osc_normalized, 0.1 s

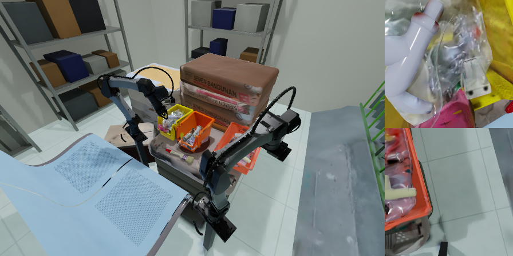R 280 -440 295, 47 2 -88, 3 -100 -1, 92. L 166 217 175, 30 -21 -93, -30 -95 11, 49. Camera -290 -566 841, 50 56 -66, 74 -67 0

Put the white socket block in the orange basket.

[0.000, 0.000, 0.000, 0.000, 0.000, 0.000, -1.00, -0.031, -0.010, -0.007, -0.020, -0.015, 0.009, 0.09]
